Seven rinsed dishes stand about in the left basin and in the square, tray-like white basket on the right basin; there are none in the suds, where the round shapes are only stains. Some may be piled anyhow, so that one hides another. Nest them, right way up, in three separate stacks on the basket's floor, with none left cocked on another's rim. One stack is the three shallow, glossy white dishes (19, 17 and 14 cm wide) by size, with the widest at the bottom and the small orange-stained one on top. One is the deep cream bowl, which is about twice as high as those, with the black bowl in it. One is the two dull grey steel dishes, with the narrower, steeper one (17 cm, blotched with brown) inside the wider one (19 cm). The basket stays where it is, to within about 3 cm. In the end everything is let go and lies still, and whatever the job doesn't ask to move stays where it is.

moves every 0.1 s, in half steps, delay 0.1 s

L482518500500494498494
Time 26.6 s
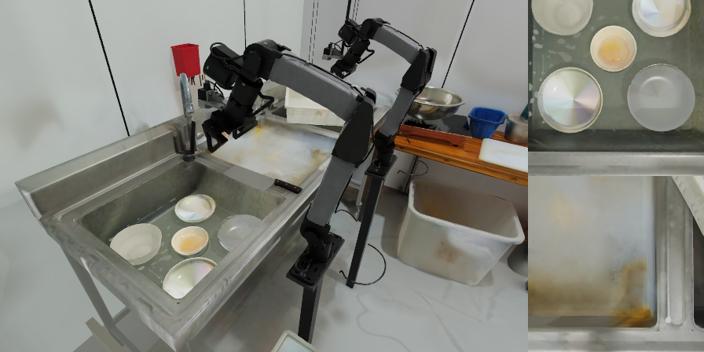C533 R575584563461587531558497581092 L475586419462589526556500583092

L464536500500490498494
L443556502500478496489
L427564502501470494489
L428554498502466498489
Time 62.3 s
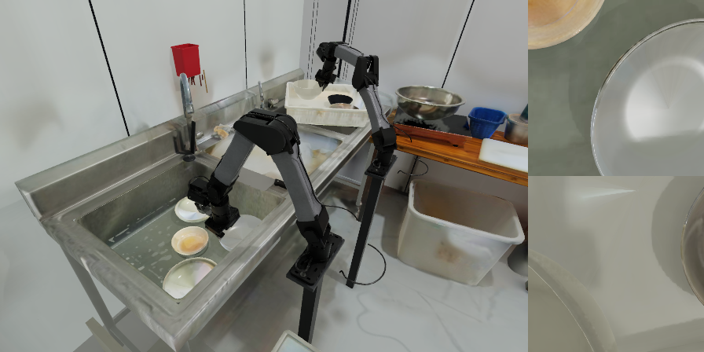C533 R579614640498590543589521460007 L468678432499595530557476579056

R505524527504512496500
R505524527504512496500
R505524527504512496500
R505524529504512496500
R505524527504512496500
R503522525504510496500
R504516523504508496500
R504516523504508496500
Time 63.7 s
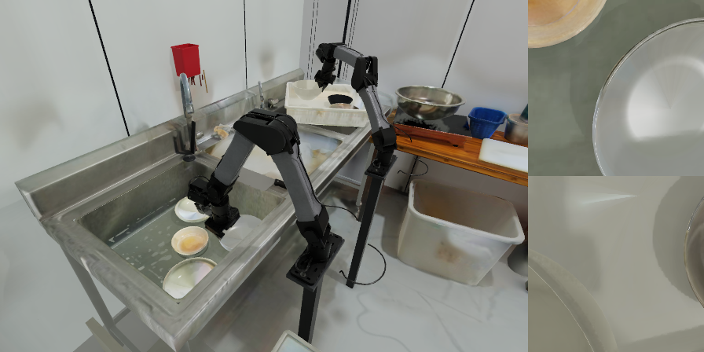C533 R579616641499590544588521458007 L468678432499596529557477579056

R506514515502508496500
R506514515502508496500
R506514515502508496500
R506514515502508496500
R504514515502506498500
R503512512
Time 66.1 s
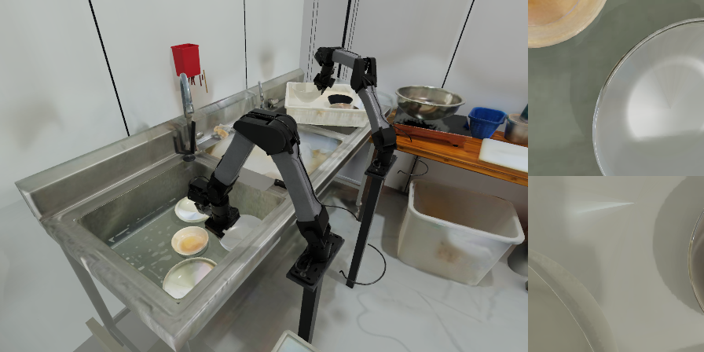C533 R580625644503590543587520454007 L468678432499596529557477579056

R500552496504506504500
R498524502509506507500
R497502508513506508500
R497494508515504508500
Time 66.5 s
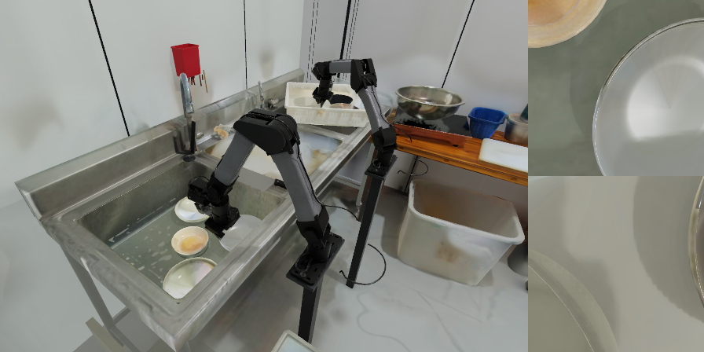C533 R580640643504592540585517451007 L468678432499596529557477579056

R500488502511504507500
R500486496509502505500
R503482494508500503500
R505486489
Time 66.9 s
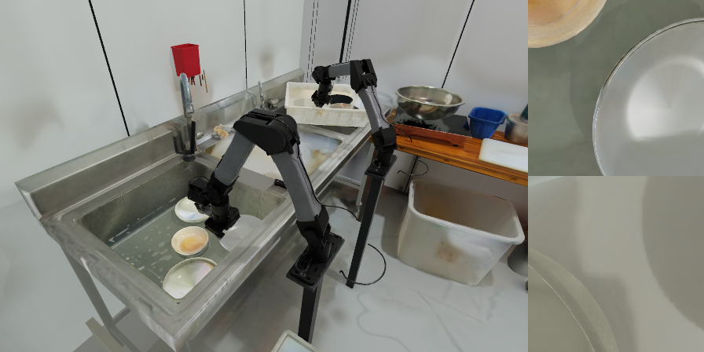C533 R579644645503590543584521450007 L468678432499596529557477579056

R506488485
R508490481
R508494481
R510500479
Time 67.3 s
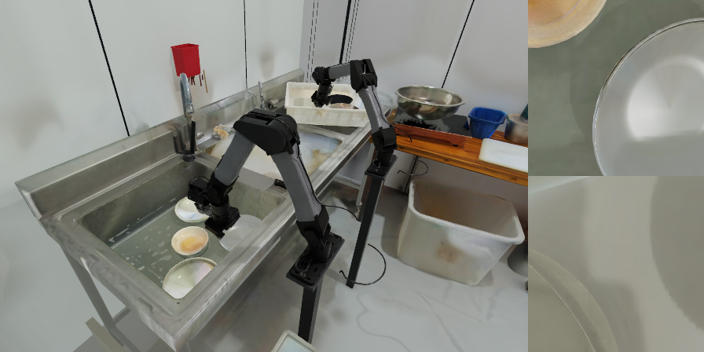C533 R579644646502589545583524450007 L468678432499596529557477579056

R511502477
R511502475
R511502475494498497500
R511502475494498497500
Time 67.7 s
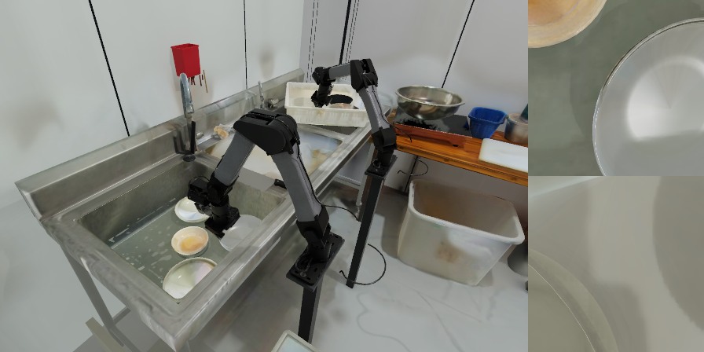C533 R579644646501588547583525451007 L468678432499596529557477579056

R511502475494498497500
R511502475494498495500
R511502473492498495500
R511502473492498495500
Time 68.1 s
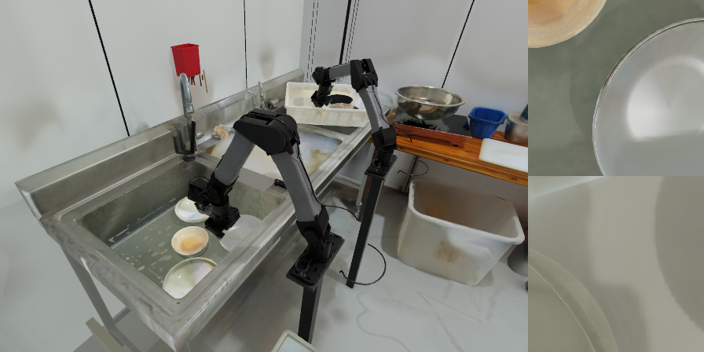C533 R579644647501588547583525451007 L468678432499596529557477579056

R513502473492498495500
R513502473492498495500
R511502473492498495500
R511502473492498495500
R511502473492498495500
R511502473492498495500
R511502473492498495500
R513502473492498495500
R511502477492498495500
R508502481494498497500
R508502485494498497500
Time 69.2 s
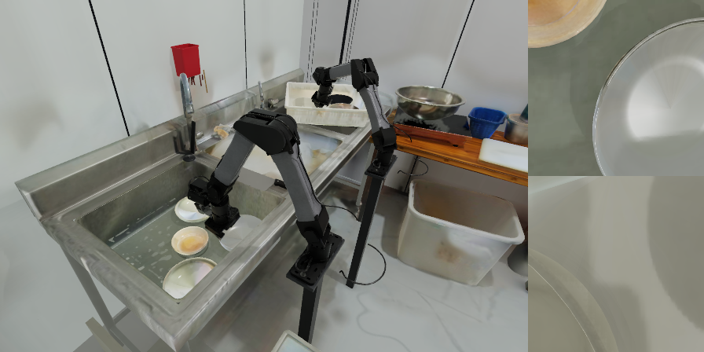C533 R579644645501588547583525450007 L468678432499596529557477579056

R508502485494498497500
R506502487494498497500
R506502487494498497500
R506502487494498497500
R506502487494498497500
R506502487494498497500
R506502487494498497500
R506502487494498497500
R505502489494498497500
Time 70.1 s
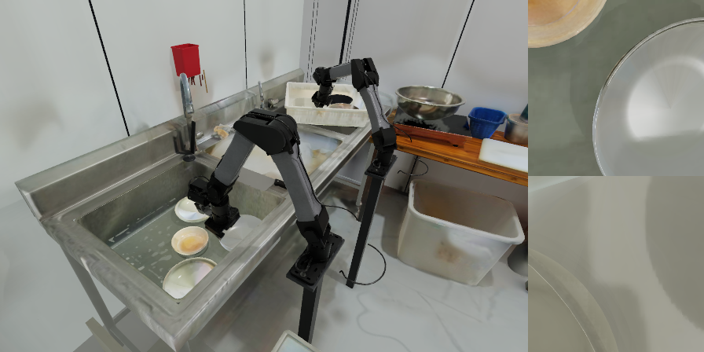C533 R580644644502589546583524450007 L468678432499596529557477579056

R503502490
R503500494
R502500496
R502500496
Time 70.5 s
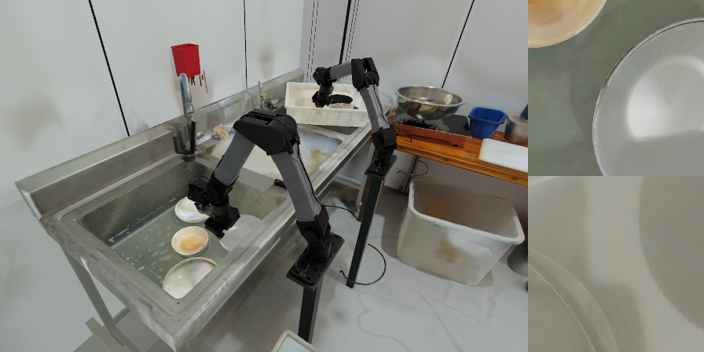C533 R580644644502589545583523450007 L468678432499596529557477579056

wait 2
R500502498498498498517
R500502498498498498517
R500502498498498498511
hold
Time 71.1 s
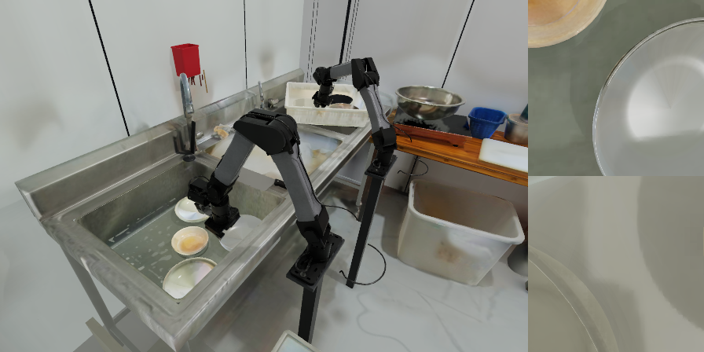C533 R580644643502589545583523450023 L468678432499596529557477579056

hold
hold
R498478496500500500507
R499452490500500500507
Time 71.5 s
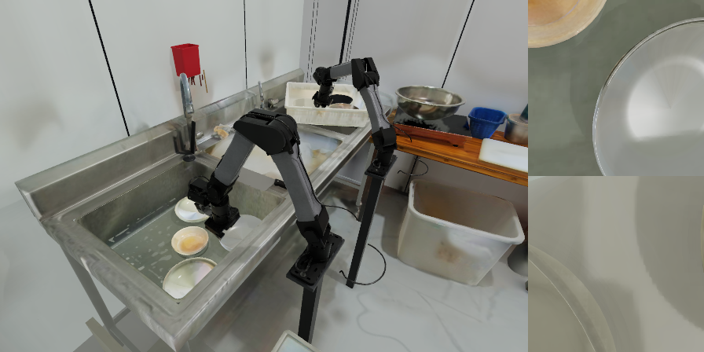C533 R580645643503590544584522450026 L468678432499596529557477579056

R501412488502498498500
R501376492
R510382517503486488500
R524408535501476476500
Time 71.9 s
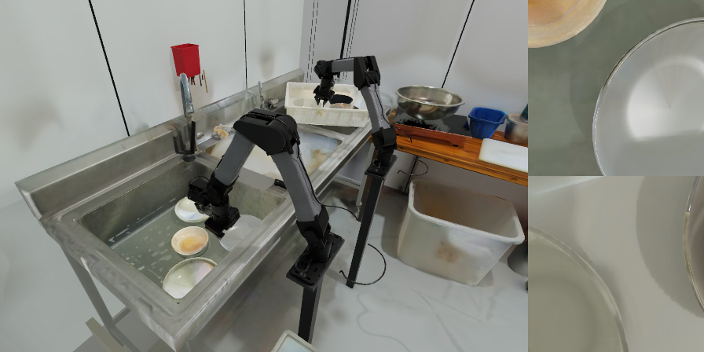C533 R580628643501589546585524452029 L468678432499596529557477579056

R535460546502468466500
R545532545495468455500
R546578541491466451518
R536568552499466454518
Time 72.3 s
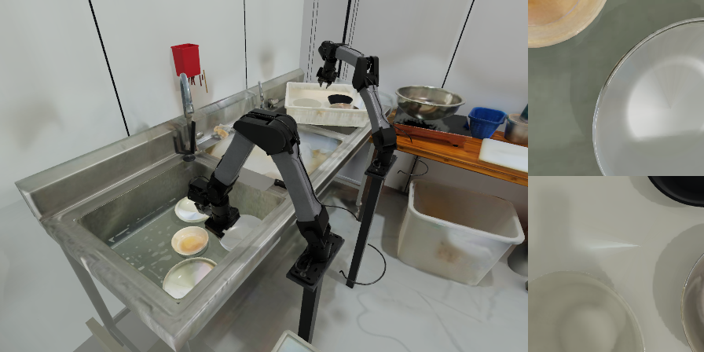C533 R585615651506584554593515468038 L468678432499596529557477579056

R529544562507464456509
R526530573515464457500
R521530581517464458500
R521528587519464458500
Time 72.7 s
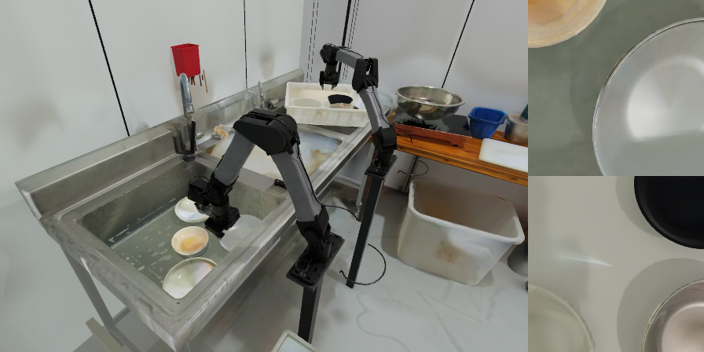C533 R590616656512580559599496486047 L468678432499596529557477579056

R518526589521464458500
R520524591521464460500
R520522591521464460500
R520526591521464460500
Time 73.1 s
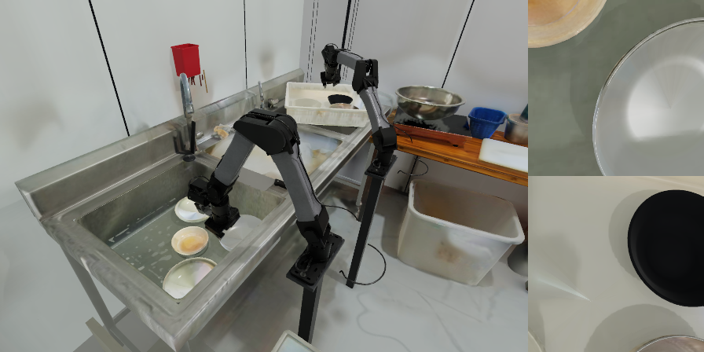C533 R594615664514573567598478503047 L468678432499596529557477579056

R520528595520464462500
R519526597522462462500
R519530599524462466500
R515530596523464470500
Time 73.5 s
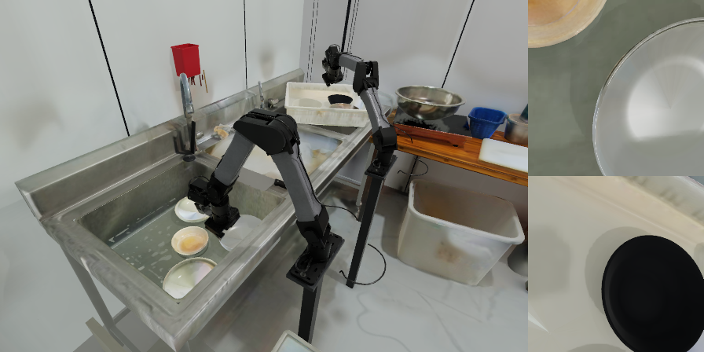C533 R599615674515565575590459517047 L468678432499596529557477579056

R503530579520472480500
R494542570517476488500
R487544563515480494500
R485550559515482496500
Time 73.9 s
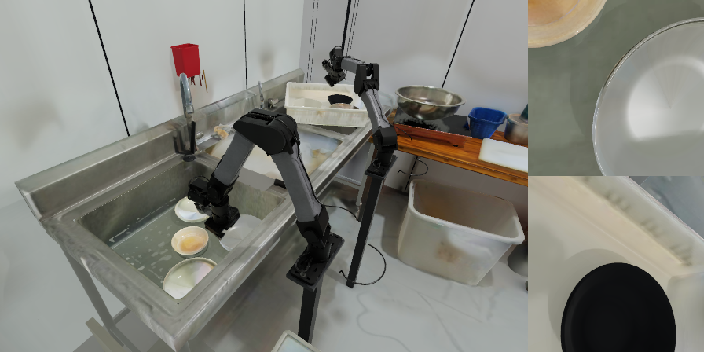C533 R603615681514558580582448523047 L468678432499596529557477579056

R488558553510484497500
R489556543508488501500
R488558535504492502500
R485564530502494504500
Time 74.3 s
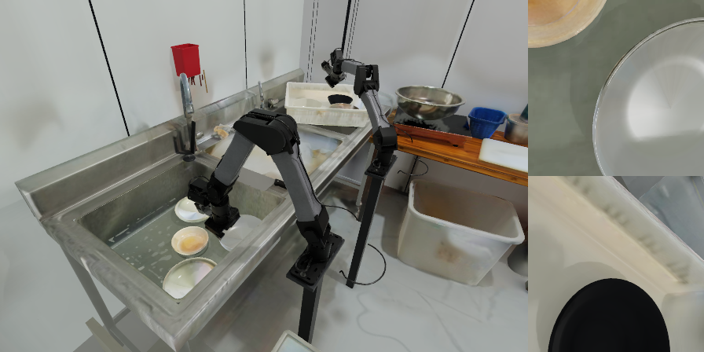C533 R604616684512555583580445525047 L468678432499596529557477579056

R483572528500494504500
R485572528499494506500
R485562527501494506500
R485556527501494506500
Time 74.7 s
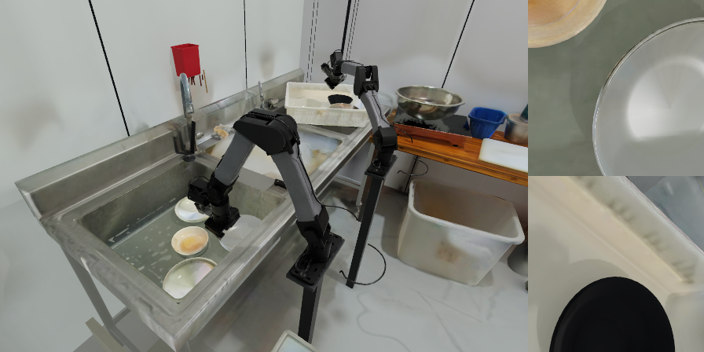C533 R603619684512557582579445526047 L468678432499596529557477579056

R485554525501496506500
R487554525501496506500
R487552525501496506500
R487552525501496506500
R487552525501496506500
R487552525501496506500
R487550525503496506500
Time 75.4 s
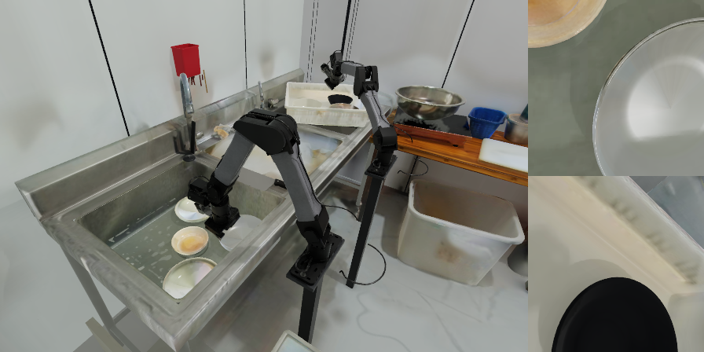C533 R603621684511557582579445527047 L468678432499596529557477579056

R490542521504496504500
R492522515
R495510511
R495512509
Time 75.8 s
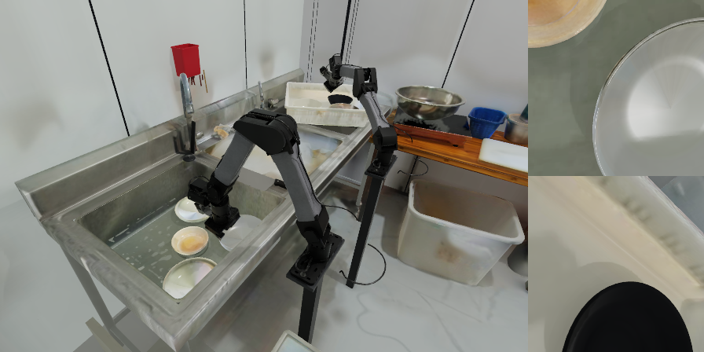C533 R602624686510556582580446527047 L468678432499596529557477579056

R495516508
R495518506
R495516506
R495516506
R497518506
R495518506
R495518506
R497518506
R495536508496500502500
R495556509492500501500
R495576508490500501500
R496586502486500500500
